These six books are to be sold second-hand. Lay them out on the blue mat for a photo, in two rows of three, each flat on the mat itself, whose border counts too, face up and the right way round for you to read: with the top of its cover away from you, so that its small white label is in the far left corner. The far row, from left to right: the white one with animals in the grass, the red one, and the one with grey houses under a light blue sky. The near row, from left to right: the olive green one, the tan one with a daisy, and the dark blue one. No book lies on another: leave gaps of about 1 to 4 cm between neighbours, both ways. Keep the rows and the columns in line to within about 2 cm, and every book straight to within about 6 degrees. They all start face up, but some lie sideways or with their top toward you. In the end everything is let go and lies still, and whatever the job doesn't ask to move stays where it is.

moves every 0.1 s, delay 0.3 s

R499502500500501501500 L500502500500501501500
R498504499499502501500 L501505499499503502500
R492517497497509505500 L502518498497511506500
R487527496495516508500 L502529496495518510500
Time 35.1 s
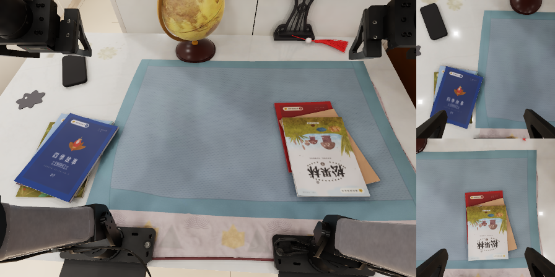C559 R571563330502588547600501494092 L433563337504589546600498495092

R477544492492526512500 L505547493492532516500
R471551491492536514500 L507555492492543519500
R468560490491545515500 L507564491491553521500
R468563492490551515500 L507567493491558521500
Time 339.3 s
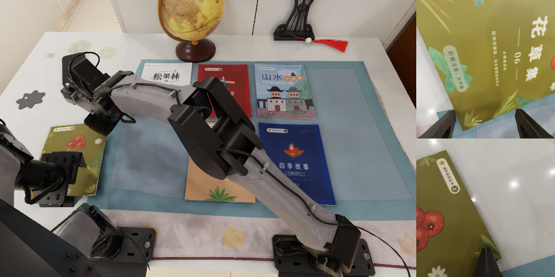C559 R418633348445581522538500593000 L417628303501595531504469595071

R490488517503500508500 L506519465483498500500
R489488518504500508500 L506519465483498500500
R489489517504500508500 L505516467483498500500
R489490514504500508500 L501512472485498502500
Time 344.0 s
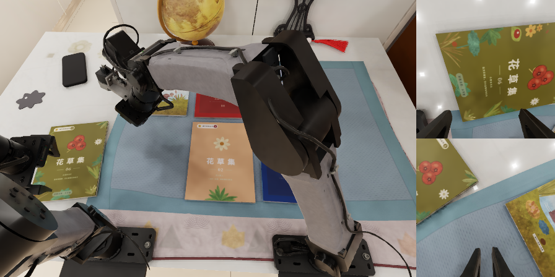C559 R454620341456588519553509584019 L401620307499599515499485599084

R575485494497519501512 L450503526495495503500
R577487492496519500508 L459509520494495501500
R580487488494518498512 L473515511493497500500
R583487484493518496508 L482518504493498498500
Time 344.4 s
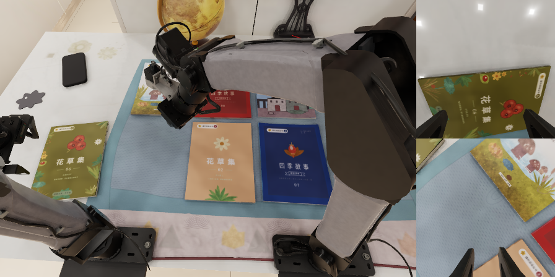C559 R481616338461589522568512572034 L384620319495599512495488599091

R584487481492518495512 L490520500494498498500
R585489477491517495508 L491520500495499498500
R585490475491515494512 L492518500496499498500
R585492473490514494508 L491517501496499499500
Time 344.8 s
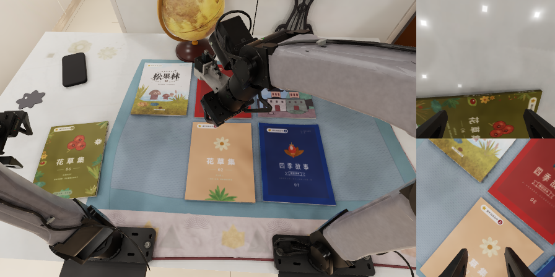C559 R504611337467590527581512558047 L379624321497600507493493600091

R582493470490513494511 L491516501
R581493469490512495508 L490515502
R578493468491512496512 L491512502
R577491470492511496508 L492512501
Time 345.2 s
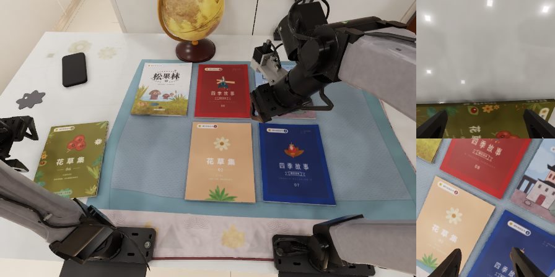C559 R537604333480593530593509535063 L379630321501600502492498600091

R575487473493510497512 L494511499
R574483477495510497508 L496510498
R573482480497509497512 L497509497
R571487481495509498508 L497509497
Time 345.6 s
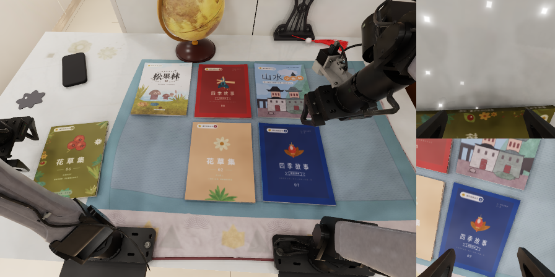C559 R566602325491596527599505513079 L378631322499600504492496600091

R561492484495507499506 L497509496
R552493487496506499500 L497509496
R533496490497503500500 L498508497
R520497493 L498505498
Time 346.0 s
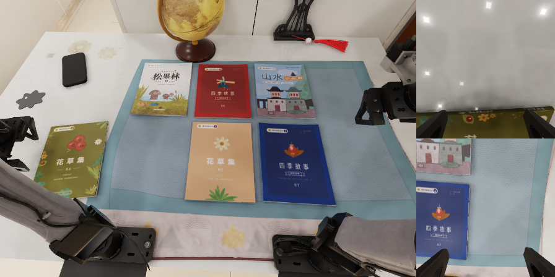C559 R593596320501596527600500496091 L377631322499600504492496600091

R507499496497499502500 L498502498
R502500498497499502500
R499501498498499503500
R499501498498500503500
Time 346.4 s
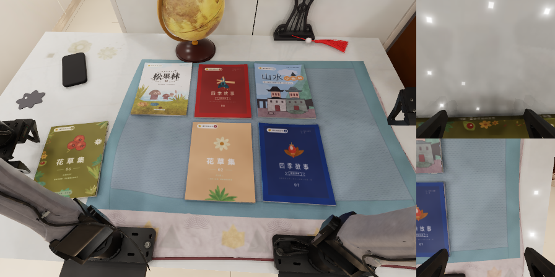C559 R603595317504596526600498492091 L377633322499600502492498600091

R499501499498500503500
R499501499498500503500
hold
hold
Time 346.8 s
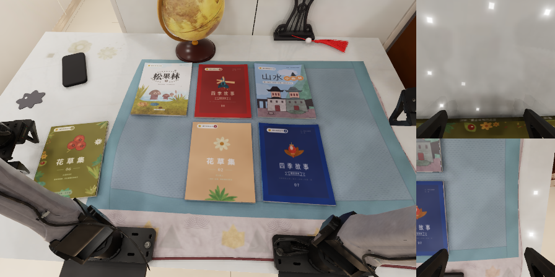C559 R603595317504597525600498493091 L376633321499600501492499600091

hold
hold
hold
hold
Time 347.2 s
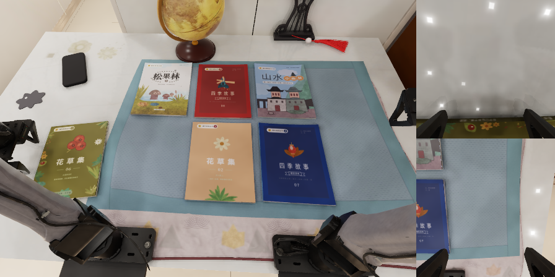C559 R602595317502597524600500493091 L376633321499600501492499600091

L501503501
L501505500
L501505500
L501504500
L501502501
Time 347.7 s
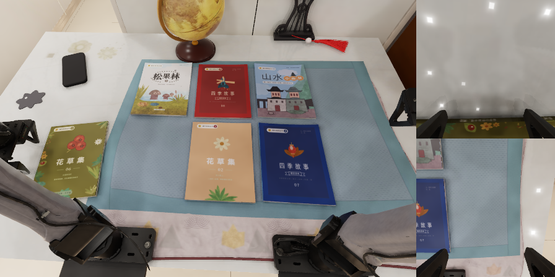C559 R602595317502597523600500493091 L376634321499600501492499600091

hold
hold
hold
hold
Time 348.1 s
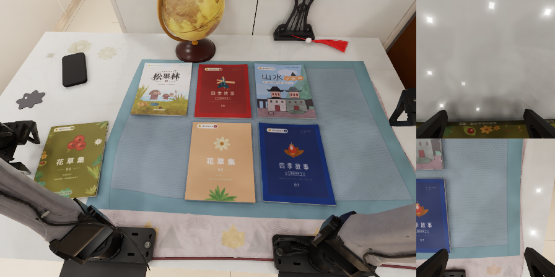C559 R602595317501597524600500493091 L376634321499600501492499600091

hold
L503501500
L504501500501500501500
L506500500
L506498501502500501500
L507496503
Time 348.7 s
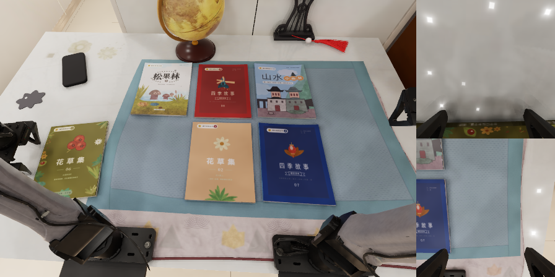C559 R602595317501597524600500493091 L377635321499600501492499600091

L509496503
L512496503
L514496503
L518496504502501499500
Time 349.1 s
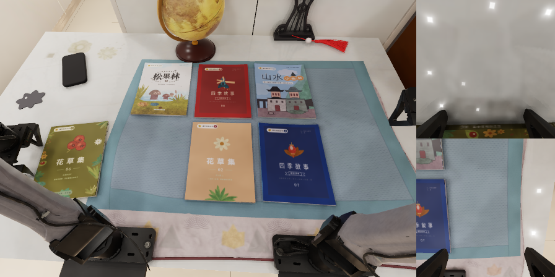C559 R602595317501597524600500493091 L378636320498600501492499600091

L521496504502501498500
L525496505502501498500
L528497505502501497500
L532497505502502496500
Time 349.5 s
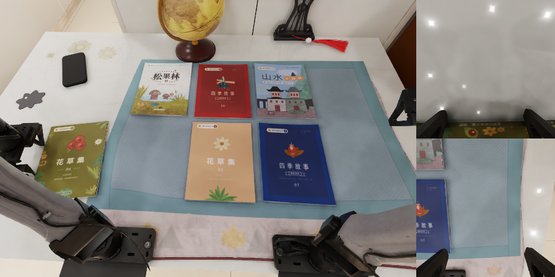C559 R602595317501597524600500493091 L379636321496600500493499600091

L534497505502502495500
L536497505502502495500
L536497504502501495500
L537497504502501494500
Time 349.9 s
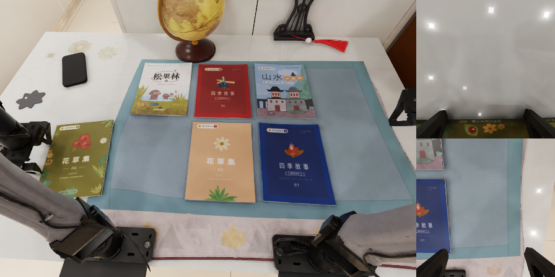C559 R602595317501597524600500493091 L385636322493600501495499600091

L536497503502501494500
L536497503502501494500
L537497503502501494500
L537497502502501494500
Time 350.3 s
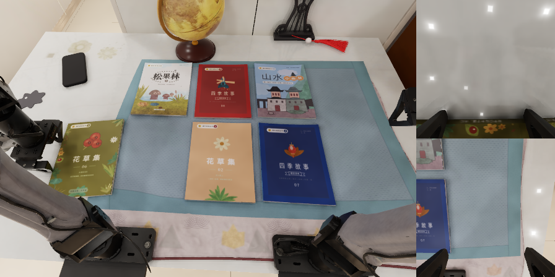C559 R602595317501597524600500493091 L392636323493600501498499600091

L537497502502501494500
L536497502502501494500
L536497502502500494500
L536497501501500493500
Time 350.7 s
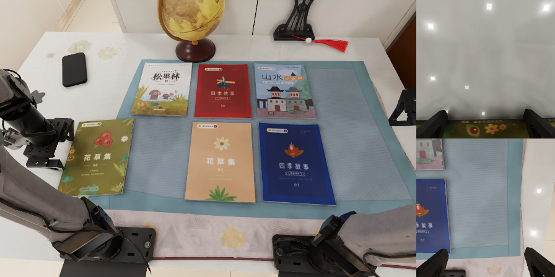C559 R602595317501597524600500493091 L400636324493600501500499600091

L536497500500500493500
L536497500500500493500
L537498498500500493500
L537497497500500493500
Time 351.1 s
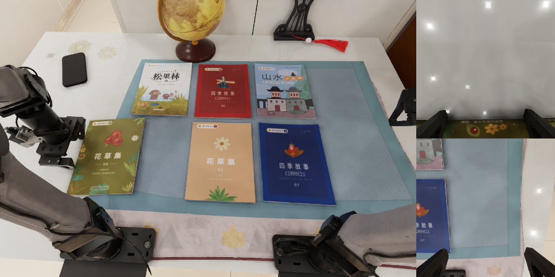C559 R602595317501597524600500493091 L406636326493600501503499600091

L535497496500500493500
L533497495499499493500
L532496495498499493500
L531495494499499493500
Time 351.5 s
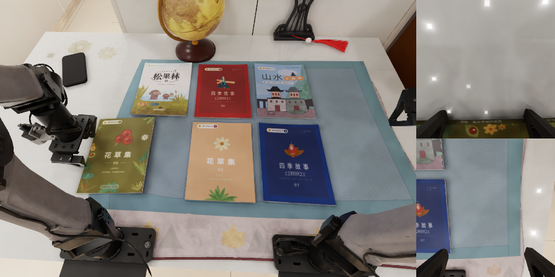C559 R602595317501597524600500493091 L414636327493600501505499600091

L530493493500500493500
L529493492500500493500
L529492493500500493500
L530493493499501494500
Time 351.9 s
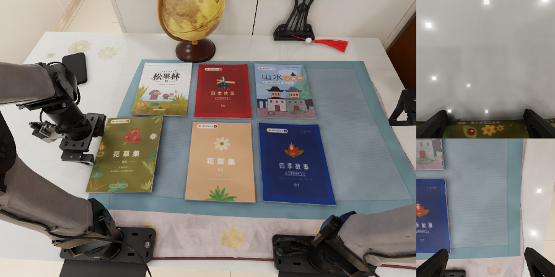C559 R602595317501597524600500493091 L418636328494600501505499600091

L530494493499501494500
L526494492499500494500
L525496491498499494500
L522496490498499494500
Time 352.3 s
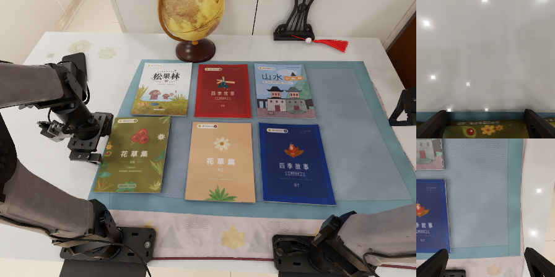C559 R602595317501597524600500493091 L424635328494600503507498600091

L522496491498500494500
L522496490498500494500
L520497490498500494500
L520497490498500494500
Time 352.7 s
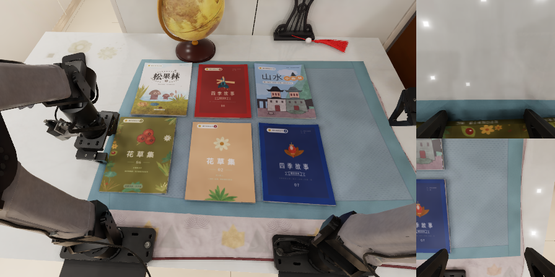C559 R602595317501597524600500493091 L428634328494600503508497600091

L520497490498500494500
L518497490498500494500
L516497490498500494500
L514498490498500494500
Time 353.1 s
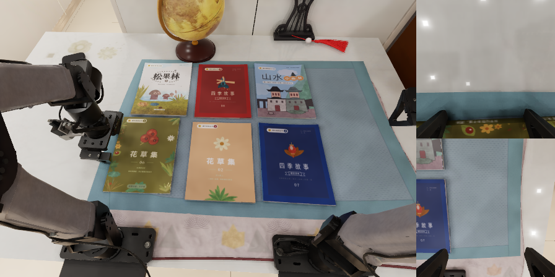C559 R602595317501597524600500493091 L430634328494600503508497600091

L513498490498500494500
L513498490498500494500
L513498490498500494500
L512498491498500494500
L508498493497500496500
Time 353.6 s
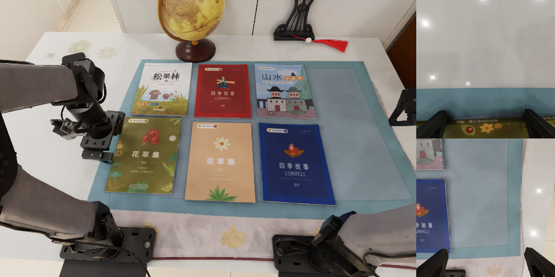C559 R602595317501597524600500493091 L431634328495600504508497600091

L504498495
L500498498
L498498501
L497498502
